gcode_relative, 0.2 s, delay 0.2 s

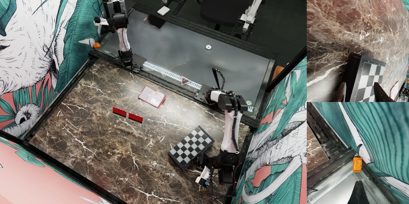R -81 -549 118, 58 -51 -64, -62 -78 7, 0. L 428 362 66, 29 -65 -70, -1 -74 68, 45. Camera 687 270 1150, -40 -22 -89, -47 88 -1

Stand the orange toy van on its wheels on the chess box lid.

T1 G91 G1 X-0.3 Y-0.3 Z0.1
T2 G91 G1 X0.0 Y0.0 Z0.0 A0.0 B0.0 C0.0 S46.1
